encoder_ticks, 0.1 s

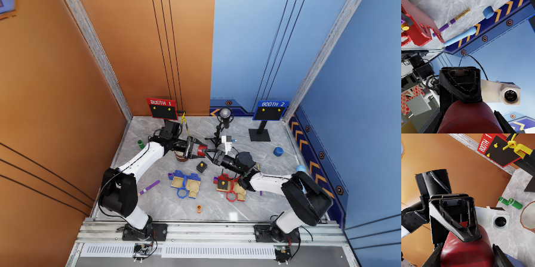R joints 38 92 36 62 -26 64, 300 25 233, 43 90 10, 48 -14 -86, 52. L joints -20 93 71 -28 66 -101, 302 35 235, -6 -95 -31, 83 -22 51, 52. Camera -122 41 892, 63 1 -78, 1 -100 -1
2480,3094,2460,2750,1751,2771,52,1819,3106,2861,1734,2797,895,52

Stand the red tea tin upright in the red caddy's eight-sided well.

2480,3094,2460,2749,1751,2771,45,1819,3106,2861,1734,2797,895,16
